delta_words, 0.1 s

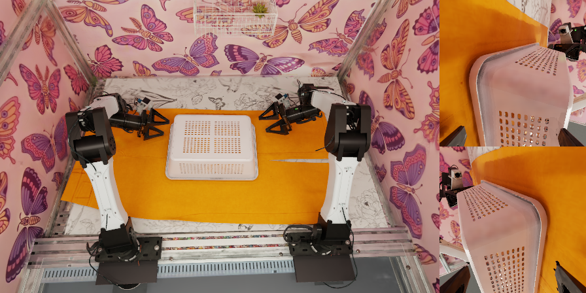R 189 795 559, -89 46 -5, 46 88 -5, 86. L -207 805 545, 91 41 8, 41 -91 -2, 85. Camera 871, 1 87 50, 100 -1 0

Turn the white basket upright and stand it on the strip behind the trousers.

R right 8 down 14 away 2 tipnear 1 tipright 4 L left 3 down 6 near 7 tipnear 2 cw 1 tipleft 2 open 1
